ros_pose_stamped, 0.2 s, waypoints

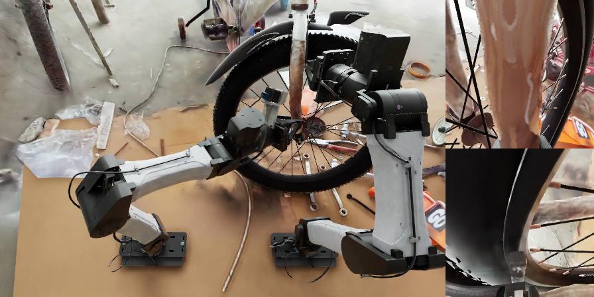R 298 -170 449, 87 27 -41, -42 -3 -91, 17. L 248 -162 311, 52 -84 -11, -75 -52 41, 26. Camera -176 40 843, 54 -2 -84, 0 -100 2
right_pose: {position: {x: 0.2985, y: -0.1697, z: 0.4489}, orientation: {x: -0.652, y: 0.530, z: -0.301, w: 0.450}}
right_gripper: {position: 0.0174}
left_pose: {position: {x: 0.2475, y: -0.1623, z: 0.3111}, orientation: {x: 0.714, y: -0.215, z: 0.500, w: 0.441}}
left_gripper: {position: 0.0256}

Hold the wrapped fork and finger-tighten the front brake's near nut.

right_pose: {position: {x: 0.2978, y: -0.1692, z: 0.4459}, orientation: {x: -0.623, y: 0.567, z: -0.274, w: 0.464}}
right_gripper: {position: 0.0167}
left_pose: {position: {x: 0.2520, y: -0.1608, z: 0.3190}, orientation: {x: 0.704, y: -0.210, z: 0.516, w: 0.440}}
left_gripper: {position: 0.0183}
